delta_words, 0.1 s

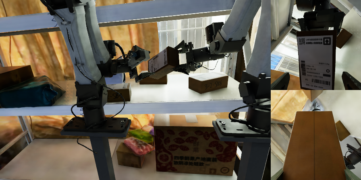R 140 132 677, -93 17 34, -8 78 -62, 78. L 49 134 675, 95 6 32, 11 86 -49, 92. Camera 278, -3 34 94, 100 9 0

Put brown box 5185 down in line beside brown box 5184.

R right 0 tipaway 0 close 6 L right 16 down 14 away 5 tipnear 1 ccw 3 tipleft 1 open 1
